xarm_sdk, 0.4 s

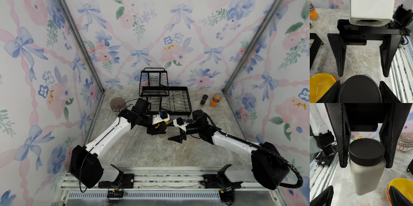R 221 -2 198, -1 96 -28, 100 1 -1, 83. L 228 36 236, -1 -81 -58, -100 0 1, 53. Camera -119 83 882, 63 0 -78, 0 -100 0
right.set_servo_cartesian([221.0, -1.9, 198.3, -178.2, -73.9, 88.7])
right.set_gripper_position(760)
left.set_servo_cartesian([227.7, 36.2, 235.7, 178.6, -54.4, -89.0])
left.set_gripper_position(487)

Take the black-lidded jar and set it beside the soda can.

right.set_servo_cartesian([227.8, 41.0, 184.7, -176.2, -74.0, 85.8])
right.set_gripper_position(773)
left.set_gripper_position(112)
